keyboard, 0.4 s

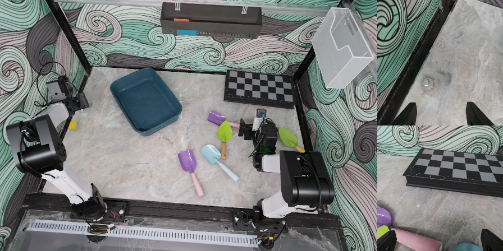R 284 793 482, 2 35 94, 100 -4 0, 93. L -490 786 578, -21 72 67, 94 -3 33, 55. Camera 893, 1 87 50, 100 -1 0

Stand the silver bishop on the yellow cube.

L> a13 f13 w9 k1 q1
